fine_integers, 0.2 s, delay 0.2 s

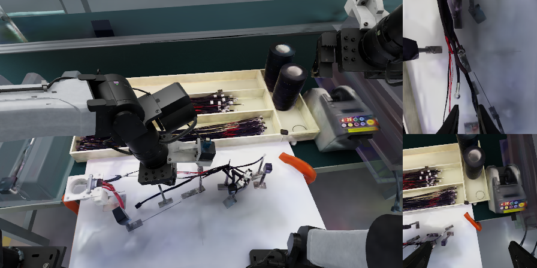R 275 -359 318, 49 -1 -87, -3 -100 0, 95. L 166 -36 114, -1 -22 -98, -100 -6 2, 25. Camera -69 -106 596, 59 0 -81, 0 -100 0
27538,-35913,31772,30308,-427,7968,9456,16641,-3609,11450,21636,-20303,2155,2481

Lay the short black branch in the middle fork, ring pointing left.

27531,-35906,31776,30309,-423,7968,9460,14940,795,17243,22159,-17884,4642,4214
